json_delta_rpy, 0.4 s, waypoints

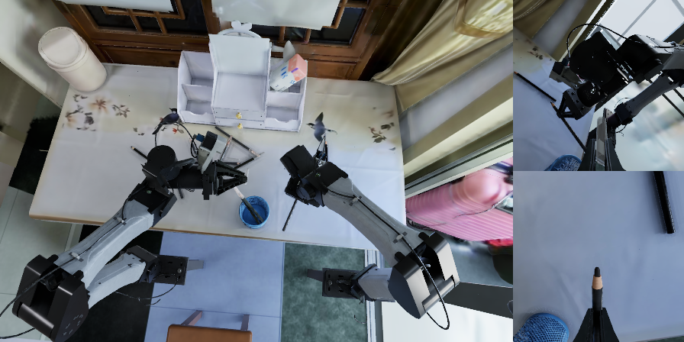R 251 -119 78, 15 3 -99, -34 -94 -8, 7. L 233 47 241, 8 -99 -7, -73 -11 68, 10. Camera 51 0 885, 30 2 -95, 8 -100 0

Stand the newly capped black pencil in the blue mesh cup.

{"right": {"position": {"x": -75.9, "y": 61.9, "z": 88.4}, "rotation": {"roll": 6.1, "pitch": -26.5, "yaw": 8.9}, "grip": 0.00}, "left": {"position": {"x": 0.3, "y": 0.3, "z": 0.1}, "grip": 0.05}}
